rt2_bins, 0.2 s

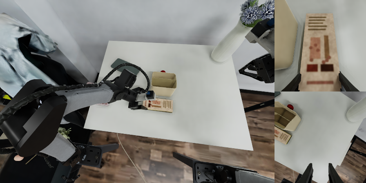R 342 -288 285, 39 16 -91, 50 -86 7, 29. L 279 23 25, -2 -70 -72, -100 1 1, 61. Camera 97 12 614, 38 10 -92, 12 -99 -6

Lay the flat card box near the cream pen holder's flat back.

0 128 128 128 128 128 128 174 127 128 128 130 128 128 69
